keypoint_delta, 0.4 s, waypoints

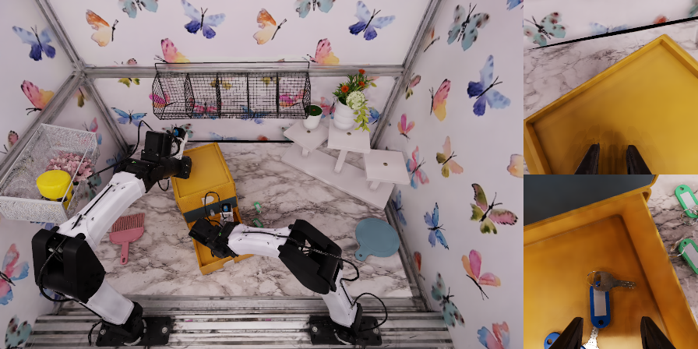R -110 839 393, -1 83 56, 100 -1 3, 47. L -253 657 568, 17 69 71, 97 1 -24, 21. Camera 893, 0 78 62, 100 0 0

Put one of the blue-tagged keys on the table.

R491519514496501496487501504 L497518494493516486502516484
